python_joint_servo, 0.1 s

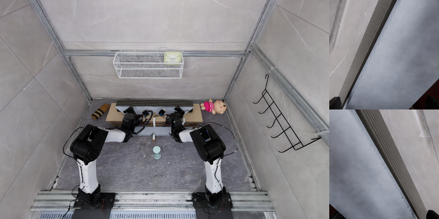R joints 28 117 59 44 27 -55, 511 -128 123, 97 -2 -23, 19 -47 86, 89. L joints -24 115 56 43 -22 58, 513 150 116, 97 -1 -26, -24 -44 -87, 89. Camera -125 -53 888, 65 -1 -76, 0 -100 0
right.servo_j([0.487, 2.047, 1.026, 0.770, 0.478, -0.961])
right.gripper.move(0.089)
left.servo_j([-0.417, 2.008, 0.985, 0.751, -0.390, 1.010])
left.gripper.move(0.089)

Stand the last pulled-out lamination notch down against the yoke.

right.servo_j([0.496, 2.042, 1.024, 0.750, 0.478, -1.107])
right.gripper.move(0.090)
left.servo_j([-0.421, 2.001, 0.981, 0.765, -0.409, 1.140])
left.gripper.move(0.090)
